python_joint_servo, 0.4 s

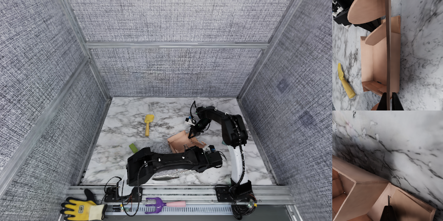R joints 16 132 97 -67 -39 -18, 347 -96 13, -32 56 -77, 37 -67 -64, 0. L joints -77 114 92 -59 -40 -8, 197 -72 119, 66 2 -75, -68 -40 -61, 6. Camera -124 72 881, 64 0 -77, 0 -100 0
right.servo_j([0.273, 2.312, 1.701, -1.161, -0.678, -0.311])
right.gripper.move(0.000)
left.servo_j([-1.345, 1.995, 1.611, -1.025, -0.703, -0.134])
left.gripper.move(0.006)

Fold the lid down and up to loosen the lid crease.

right.servo_j([0.269, 2.321, 1.703, -1.150, -0.643, -0.308])
left.servo_j([-1.328, 1.956, 1.612, -1.036, -0.649, -0.103])
left.gripper.move(0.060)
